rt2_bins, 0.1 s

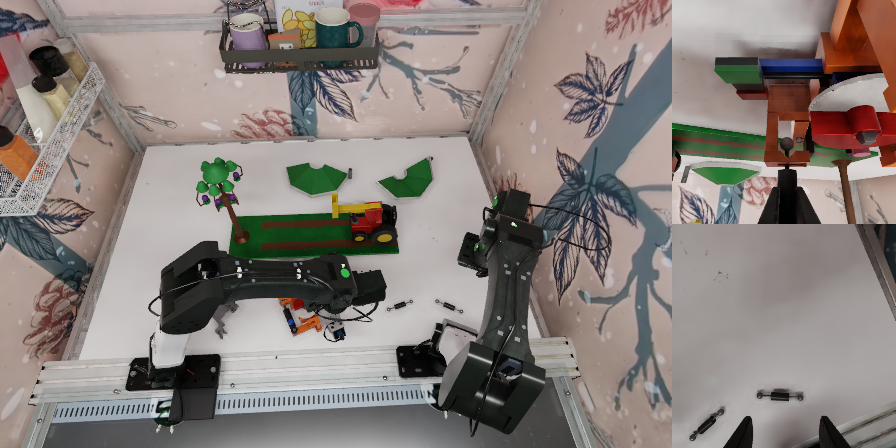R 178 -385 163, 30 -14 -94, -43 -90 -1, 41. L 172 -22 89, 54 21 -82, -37 93 0, 11. Camera -193 -48 893, 55 -3 -83, -4 -100 0

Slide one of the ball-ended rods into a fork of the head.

0 128 128 128 128 128 128 144 128 128 126 128 128 128 255
